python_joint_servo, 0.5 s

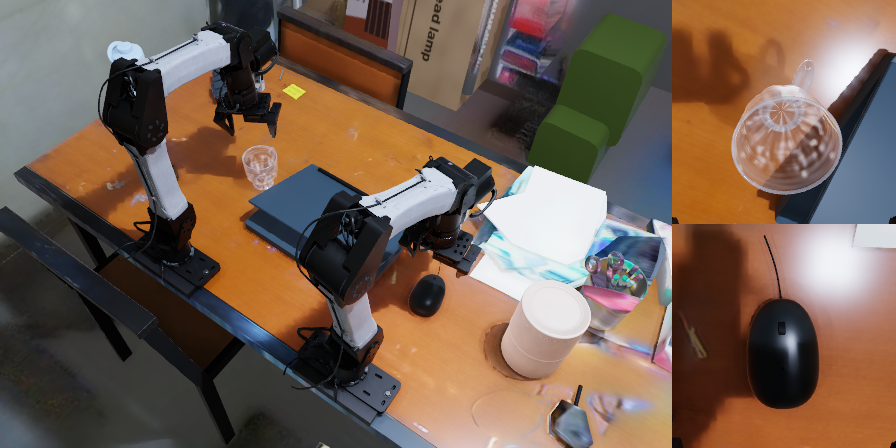R joints -10 79 62 -67 -1 -14, 243 -268 128, 9 0 -100, 7 -100 0, 95. L joints 3 89 79 -75 1 -26, 288 240 169, 9 -1 -100, 47 -88 5, 95. Camera -383 -480 1014, 51 37 -77, 59 -81 0
right.servo_j([-0.170, 1.384, 1.078, -1.176, -0.018, -0.245])
right.gripper.move(0.095)
left.servo_j([0.048, 1.546, 1.385, -1.318, 0.022, -0.445])
left.gripper.move(0.095)

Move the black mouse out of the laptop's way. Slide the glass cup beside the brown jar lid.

right.servo_j([-0.144, 1.510, 0.958, -1.033, 0.006, -0.263])
left.servo_j([0.008, 1.651, 1.344, -1.267, 0.004, -0.701])
